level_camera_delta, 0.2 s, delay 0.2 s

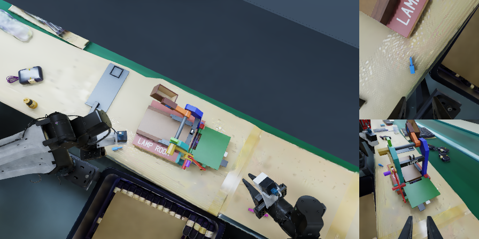R 194 849 65, -58 41 71, 77 0 63, 20. L -250 963 175, 21 98 -3, 13 -6 -99, 38. Camera 1053, 0 96 27, 100 0 0

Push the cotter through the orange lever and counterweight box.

R500500500500500500501 L505535511508497495499
